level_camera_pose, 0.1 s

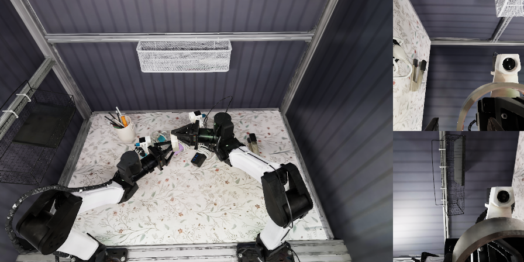R -81 605 471, -99 1 12, 1 100 -2, 7. L -98 681 463, 73 2 68, 1 -100 2, 43. Camera 904, 0 78 62, 100 0 0
R480651368401501512501600498007 L476670366573502568501400502043

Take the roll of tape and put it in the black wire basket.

R480651368401501512501600498000 L476671366573502568501400502042
